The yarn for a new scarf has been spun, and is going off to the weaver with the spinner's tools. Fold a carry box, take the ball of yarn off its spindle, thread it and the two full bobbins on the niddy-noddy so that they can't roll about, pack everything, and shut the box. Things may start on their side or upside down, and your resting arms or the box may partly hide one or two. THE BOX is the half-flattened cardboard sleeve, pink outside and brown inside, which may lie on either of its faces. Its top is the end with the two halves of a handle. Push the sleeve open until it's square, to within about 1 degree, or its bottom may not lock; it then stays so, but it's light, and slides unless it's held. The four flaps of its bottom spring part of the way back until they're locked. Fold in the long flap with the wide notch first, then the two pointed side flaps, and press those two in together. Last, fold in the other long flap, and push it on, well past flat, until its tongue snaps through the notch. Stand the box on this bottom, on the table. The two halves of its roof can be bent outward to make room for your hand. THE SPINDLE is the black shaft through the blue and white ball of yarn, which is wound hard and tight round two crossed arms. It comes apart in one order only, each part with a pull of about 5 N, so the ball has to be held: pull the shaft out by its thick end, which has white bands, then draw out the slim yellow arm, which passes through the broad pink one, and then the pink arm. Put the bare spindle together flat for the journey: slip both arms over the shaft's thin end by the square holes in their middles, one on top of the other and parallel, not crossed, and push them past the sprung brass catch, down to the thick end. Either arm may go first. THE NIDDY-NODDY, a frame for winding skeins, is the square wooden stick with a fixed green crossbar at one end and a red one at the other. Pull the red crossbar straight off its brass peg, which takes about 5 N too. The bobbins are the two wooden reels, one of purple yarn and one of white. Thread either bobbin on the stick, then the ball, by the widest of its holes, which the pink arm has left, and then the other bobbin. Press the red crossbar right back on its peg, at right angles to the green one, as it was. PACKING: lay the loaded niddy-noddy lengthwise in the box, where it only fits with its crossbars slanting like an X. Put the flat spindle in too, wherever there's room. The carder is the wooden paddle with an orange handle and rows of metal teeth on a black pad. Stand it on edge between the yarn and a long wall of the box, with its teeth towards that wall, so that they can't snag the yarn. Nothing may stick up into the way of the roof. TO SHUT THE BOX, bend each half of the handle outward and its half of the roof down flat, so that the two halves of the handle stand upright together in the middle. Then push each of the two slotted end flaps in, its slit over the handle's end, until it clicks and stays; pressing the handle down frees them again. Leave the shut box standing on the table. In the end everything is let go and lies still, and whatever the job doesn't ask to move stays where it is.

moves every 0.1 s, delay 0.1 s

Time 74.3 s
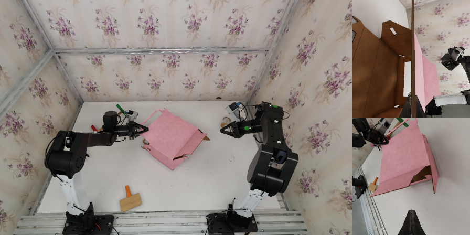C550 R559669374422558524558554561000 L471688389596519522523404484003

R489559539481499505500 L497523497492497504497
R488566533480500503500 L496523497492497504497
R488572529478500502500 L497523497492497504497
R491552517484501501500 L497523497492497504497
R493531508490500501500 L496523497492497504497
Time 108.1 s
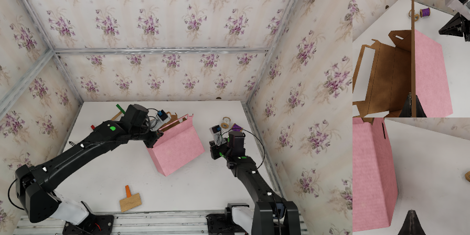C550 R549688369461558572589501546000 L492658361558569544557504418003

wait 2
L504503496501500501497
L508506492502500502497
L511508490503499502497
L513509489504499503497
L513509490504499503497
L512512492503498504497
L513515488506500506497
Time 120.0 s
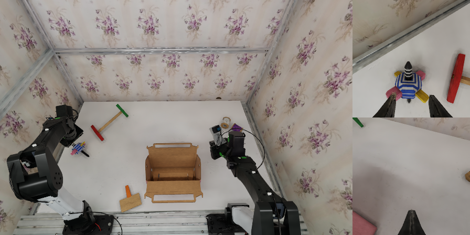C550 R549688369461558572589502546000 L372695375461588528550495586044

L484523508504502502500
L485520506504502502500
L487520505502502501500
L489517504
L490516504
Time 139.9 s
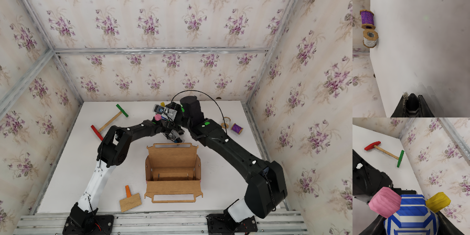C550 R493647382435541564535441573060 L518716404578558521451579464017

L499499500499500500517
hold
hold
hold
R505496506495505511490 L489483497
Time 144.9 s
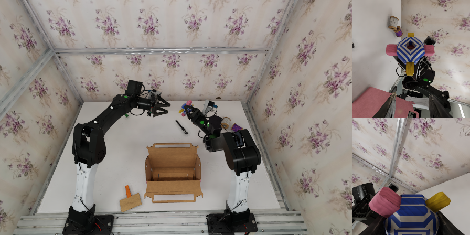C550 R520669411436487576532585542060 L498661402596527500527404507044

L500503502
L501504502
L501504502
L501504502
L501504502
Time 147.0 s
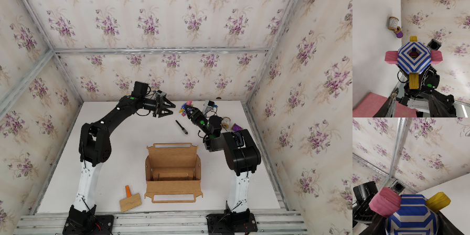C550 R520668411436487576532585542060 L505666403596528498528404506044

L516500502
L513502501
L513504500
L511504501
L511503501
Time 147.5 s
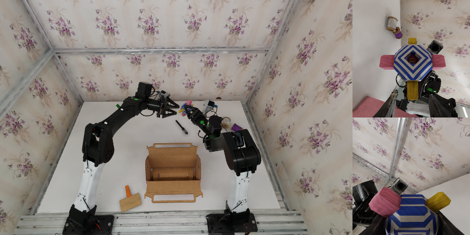C550 R520668411436487576532585542060 L509666404596528499528404506044

L512502500
L513502499
L513502500
L510502500
L506502500
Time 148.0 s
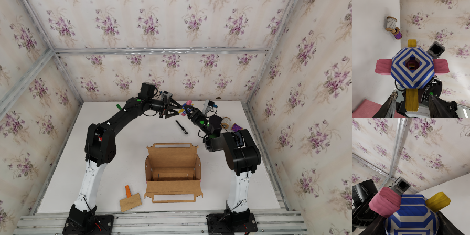C550 R520668411436487576532585542060 L513667404596528499528404506044

L503501500
L503501500
L503501500
L503501500
L503501499
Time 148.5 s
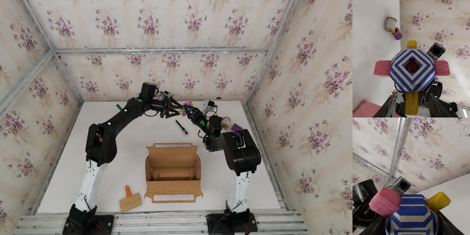C550 R520668411436487576532585542060 L513667404596528499528404506044

L502501499
hold
hold
hold
hold
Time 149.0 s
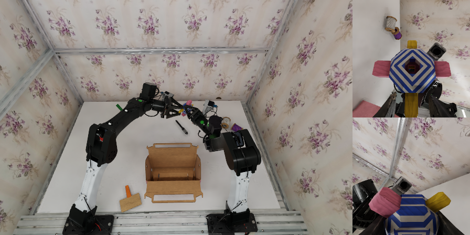C550 R520668411436487576532585542060 L514667404596528499528404507044

L500501500500500500460
L500501500500500500460
L500501500500500500474
L500501500500500500485
L500501500500500500485
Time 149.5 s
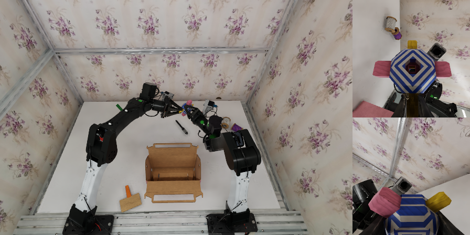C550 R521668411436487576532585542060 L514667404596528499528404507015

L500501500500500500485
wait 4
R504503502499502500490 L499499499500501499490
R508505504498504500490 L498497497
R511508507497505500490 L498496496499502499490
R515510509496507500490 L497494495499502499490
R519511512496506500490 L493493492498502499490
R523512515496507500490 L489492488498502499490
R527513519496507500490 L485490484498502499490
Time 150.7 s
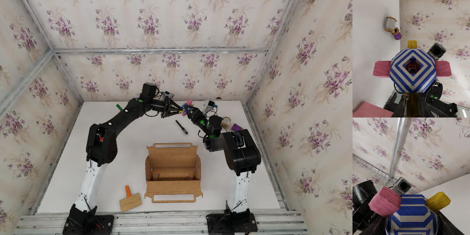C550 R521669412436488576533585541060 L514668404596527499527404506015

R531511522498507501490 L482486478498503499490
R536507526499508502490 L480480476498503499490
R538504526500509502490 L481477476498504498490
R530502520500507502490 L482479479498504498490
R521503514500506502490 L485483483498503499490
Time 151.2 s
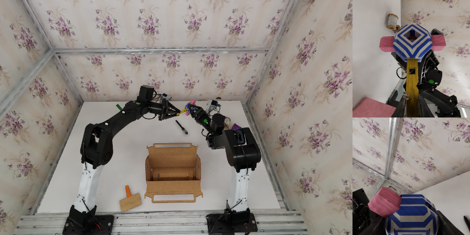C550 R527672417438490578535585539060 L511667400596527499527404506015

R517504512499505502490 L486486485498503499490
R518506512499504502490 L485487485498502500490
R520505513499504502490 L484486483497502499490
R522505514499504502490 L484485482497502499490
R519504512499504502490 L486485484497502499490
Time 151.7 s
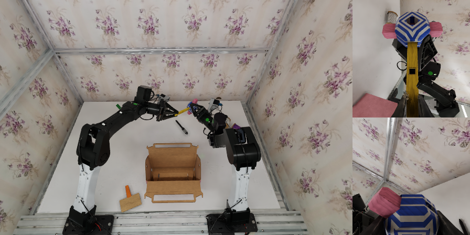C550 R531672419440490579535585538060 L508668397596527498527404507015

R510505507499502502490 L489484489
R503510503497501502490 L491480491
R501512502497500502490 L491478492
R501512503497500502490 L491478492
R501512502497500502490 L491478492
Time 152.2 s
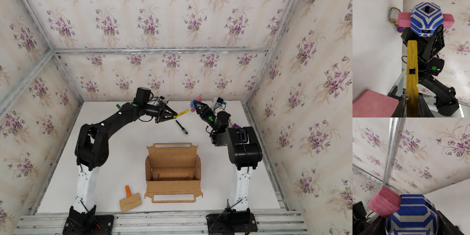C550 R534671421441488580536585539060 L507669396596528497528404510015

R501510502 L493480493
R501504501 L496487495
L499497497
L500505499
L500507500
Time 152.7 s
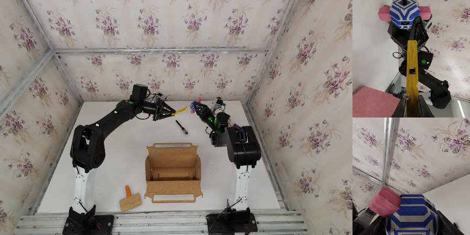C550 R534674421441489580534587537060 L505662394597525496526404508015

L501505501
L501504502
L501503502
L501503502
L501503502
L501503502
L501503502
L501503502
L501503502
L501503502
L501503502
L501503502
L501502501
hold
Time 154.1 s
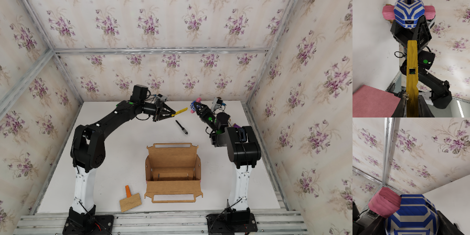C550 R534674421442489580534587537060 L505663394596526496526404509015

hold
hold
L487511505513498503490
L474523509524496507490
L462535510532495511490
L454532509538495513490
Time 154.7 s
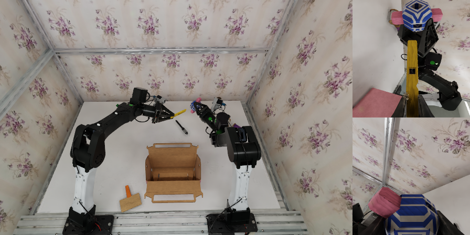C550 R534674421442489580534587537060 L500674396595532501532405499015

L452519505544497514490
L454512502547500515490
L454512499547502518490
L454517497546503520490
L452523492544504523490
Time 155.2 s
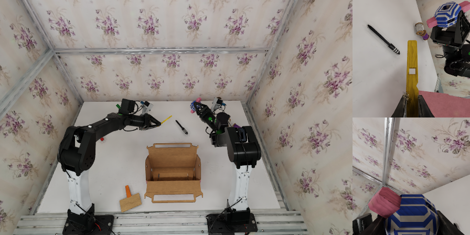C550 R534674421442489580534587537060 L482689395587546519549423460015

L451525490542505524490
L451524487540507526490
L451523485539509527490
L453523482537511528490
L454524479535512529490
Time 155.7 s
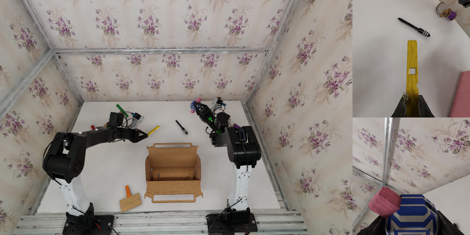C550 R534674421442489580534587537060 L463705387573560533562462432015

L465524484529510525490
L475524490523509520490
L489524501517506513490
L497525507512503507490
L500521506507501504490
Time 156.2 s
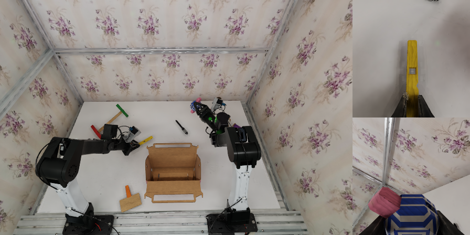C550 R534674421442489580534586537060 L455716383563566542559494420015

L500513502503500502490
L499501500503500501490
hold
L500501497
L500502496
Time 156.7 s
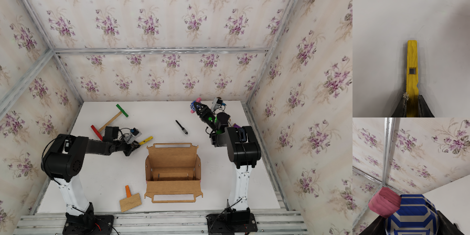C550 R534674421442489580534586537060 L454719384562565544559498420015

L500502496
L500501496
L501499498
L501499499
L501499499
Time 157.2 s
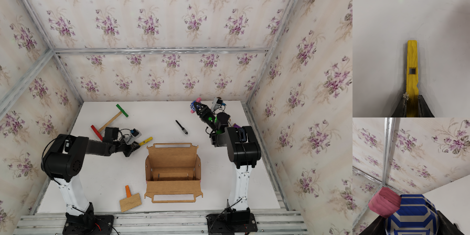C550 R534673421442489580534586537060 L454720383562565544560498420015

hold
L501499498
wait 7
L499499500500500500524
L499499501500500500524
L500499501500500500520
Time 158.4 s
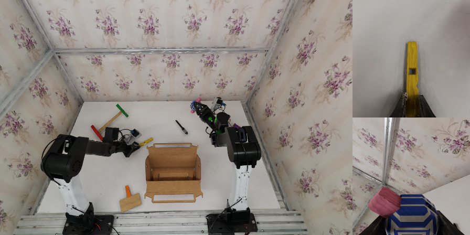C550 R534674421442489580534586537060 L454720383562566543559498419037

hold
hold
L500499502
R490499495507495491490 L492483496
R480499490513491483490 L484468490
R471499484519486476490 L483454489503502501514
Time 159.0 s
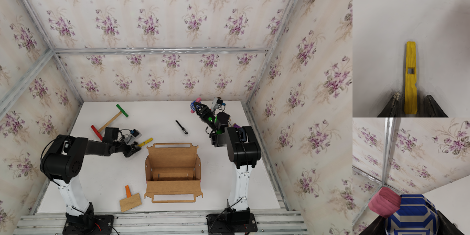C550 R533673421440489579539583541060 L453716382561566543559498419037

R465499480522483473490 L484452489504504502514
R463500476525481472490 L506461496507512507508
R460500473527480473490 L525465507512519512500
R461500470529479474490 L538462515518523515500
R462500469530479475490 L545460515522525517500
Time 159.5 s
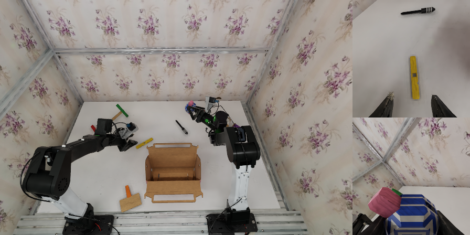C550 R523673415423490563550552569060 L456696383562564545547516413051

R465501468531479477490 L544461511523524518500
R466502466532479478490 L543462510524523519500
R468503465532479480490 L544461506525522519500
R470503464533479481490 L545459504525521518500
R476502470526482486490 L545459500525521518500
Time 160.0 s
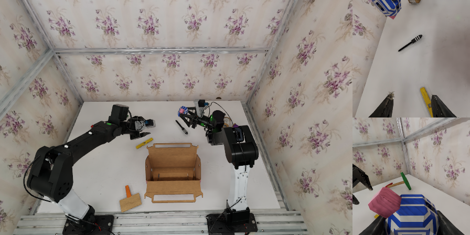C550 R513672405409492541540508591060 L477677386564561546512551415051

R482502477519486490490 L544458498525521518500
R488501484510491494490 L543458493526520517500
R492502489505494497490 L543461490525519517500
R493502491501495498490 L527480494517513513500
R493501492500496499490 L513495501509506509500
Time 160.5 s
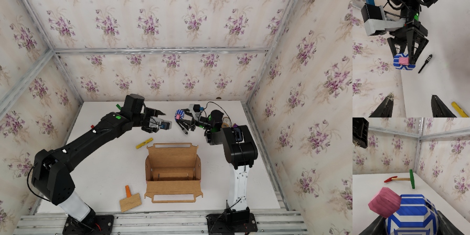C550 R510673401405494532532489594060 L496656380568556548480577439051

R494501493499496499490 L501509507502501506500
R494501493498496500490 L498512508500499505500
R494501494498497500490 L500509508
R496500496 L501506508
R498500498 L501504507
